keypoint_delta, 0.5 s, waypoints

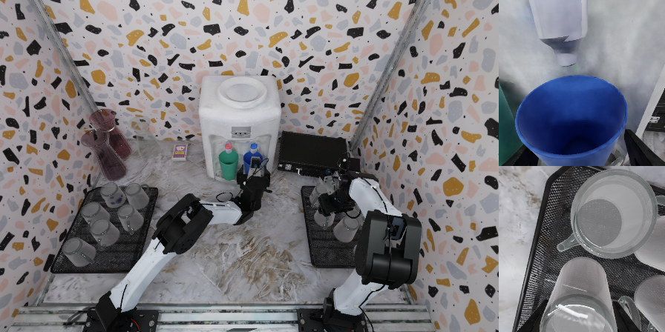R 311 783 477, -7 96 26, 96 0 27, 59. L 46 785 656, 4 9 99, 100 -1 -3, 83. Camera 872, 3 76 65, 100 -4 0

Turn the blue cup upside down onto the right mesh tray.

R499483501481501488518503498 L498509510493506501502500499
